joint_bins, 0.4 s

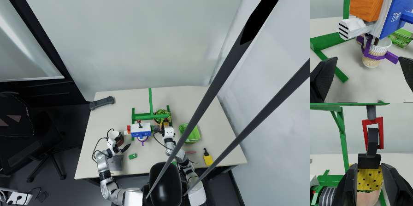R joints -51 -9 14 -31 46 59 -60, 376 -43 267, 100 2 1, 2 -100 -1, 29. L joints -22 48 20 17 -34 25 -69, 330 218 152, 64 -75 -14, -73 -66 19, 82. Camera -59 41 1023, 62 -3 -78, -6 -100 -1

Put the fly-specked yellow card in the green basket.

128 131 130 127 129 129 125 0 128 128 128 128 128 128 128 255
